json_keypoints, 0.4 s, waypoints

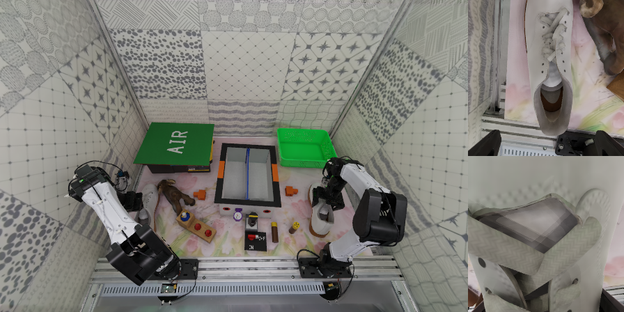R 224 -339 89, -22 7 -97, -29 -96 -1, 75. L 173 460 200, 18 2 -98, 14 -99 0, 85. Camera -132 80 886, 63 -2 -77, -1 -100 2
{"right": {"points": [250.1, -347.9, 206.3, 237.9, -293.9, 89.7, 210.4, -384.9, 89.2]}, "left": {"points": [150.8, 457.1, 318.0, 180.2, 408.1, 200.2, 165.1, 511.9, 199.9]}}

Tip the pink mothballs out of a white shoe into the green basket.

{"right": {"points": [251.6, -347.6, 182.5, 234.4, -312.2, 65.7, 218.3, -365.5, 65.2]}, "left": {"points": [150.9, 457.4, 318.0, 180.3, 407.9, 200.3, 165.2, 512.3, 199.9]}}
